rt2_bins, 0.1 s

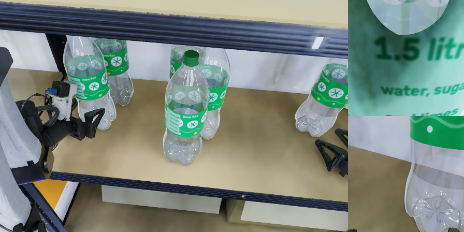R 353 -362 62, 84 54 -8, 54 -84 2, 76. L 371 285 80, 91 -38 -13, -39 -92 1, 85. Camera -93 26 549, 70 4 -72, 9 -100 3

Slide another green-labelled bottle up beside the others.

0 136 118 128 129 127 127 40 127 124 128 128 128 124 39
